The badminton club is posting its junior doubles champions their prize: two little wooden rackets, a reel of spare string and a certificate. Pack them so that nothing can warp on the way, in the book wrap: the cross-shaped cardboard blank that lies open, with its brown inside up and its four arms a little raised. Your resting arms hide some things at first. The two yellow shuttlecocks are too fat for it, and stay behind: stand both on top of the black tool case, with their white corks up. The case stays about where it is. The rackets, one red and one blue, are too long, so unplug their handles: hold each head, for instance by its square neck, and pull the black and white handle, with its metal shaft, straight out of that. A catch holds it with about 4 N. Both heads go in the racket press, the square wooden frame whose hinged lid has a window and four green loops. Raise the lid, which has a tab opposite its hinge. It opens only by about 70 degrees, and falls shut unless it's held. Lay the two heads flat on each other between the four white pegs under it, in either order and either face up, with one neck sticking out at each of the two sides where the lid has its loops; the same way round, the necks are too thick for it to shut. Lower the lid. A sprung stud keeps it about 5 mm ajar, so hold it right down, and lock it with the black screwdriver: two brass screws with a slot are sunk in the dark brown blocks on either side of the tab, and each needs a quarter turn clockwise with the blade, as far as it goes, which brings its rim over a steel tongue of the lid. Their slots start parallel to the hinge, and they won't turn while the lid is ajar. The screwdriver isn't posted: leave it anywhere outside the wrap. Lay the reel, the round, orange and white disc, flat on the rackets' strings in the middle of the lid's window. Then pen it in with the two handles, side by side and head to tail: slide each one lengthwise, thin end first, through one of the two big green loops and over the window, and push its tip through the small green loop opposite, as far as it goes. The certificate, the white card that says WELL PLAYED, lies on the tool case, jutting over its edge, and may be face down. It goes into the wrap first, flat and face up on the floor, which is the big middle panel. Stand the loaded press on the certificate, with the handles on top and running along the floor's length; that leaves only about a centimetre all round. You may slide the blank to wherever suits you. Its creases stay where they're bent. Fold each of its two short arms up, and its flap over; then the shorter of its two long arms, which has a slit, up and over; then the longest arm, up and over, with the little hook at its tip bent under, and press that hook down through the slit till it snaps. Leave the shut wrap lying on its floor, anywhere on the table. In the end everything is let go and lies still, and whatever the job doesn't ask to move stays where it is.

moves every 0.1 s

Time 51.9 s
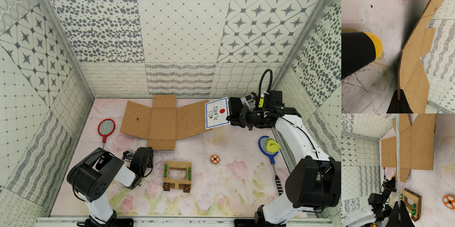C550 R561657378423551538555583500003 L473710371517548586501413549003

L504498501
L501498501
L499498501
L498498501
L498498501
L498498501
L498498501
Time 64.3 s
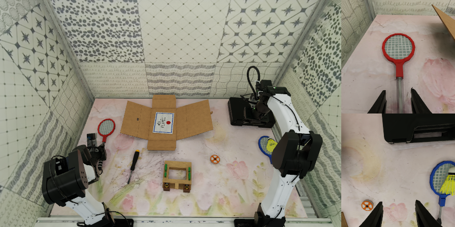C550 R595679388496598519599507487045 L406705374493545589600500508034

R565499482488498497500
R565507482486499498500
R568514494490501498500
R571515505496502497500
R556532501495502498500
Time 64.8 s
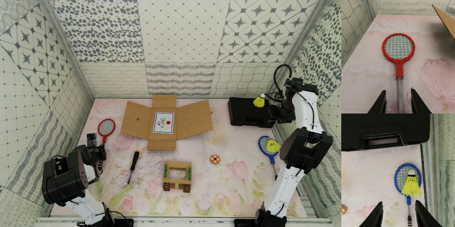C550 R625677388502599516599500483045 L406705374493545589600500508034

R540550491491501501500
R519558485489500503500
R509559488490499504500
R504541495494499503500
R503523499497500501500
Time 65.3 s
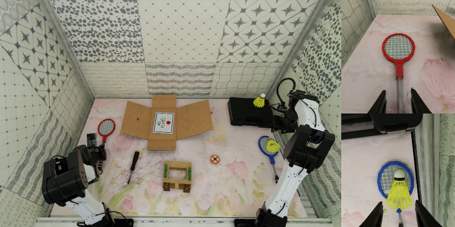C550 R635693384502600507598500482045 L406705374493545589600500508034

R502512501
R501510498
R499510496497501502500
R499511495496501502500
R499510495496501502500
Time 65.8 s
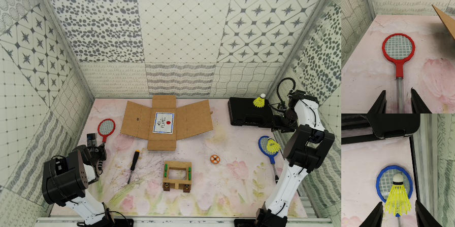C550 R636694385503600509598499482045 L406705374493545589600500508034

R499508496497501502500
R499506496497501502500
R499502496
R499500497
hold
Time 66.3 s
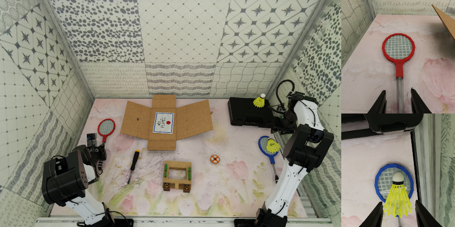C550 R636696384501600506598500481045 L406705374493545589600500508034

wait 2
R500499502
R501499502
R501499502
R501498502
R501498502
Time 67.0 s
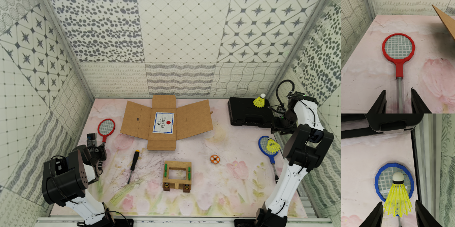C550 R636696384501600505598500481045 L406705374493545589600500508034

hold
hold
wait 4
R503509507503501498500
R506517514506502497500
R504528511504502498500
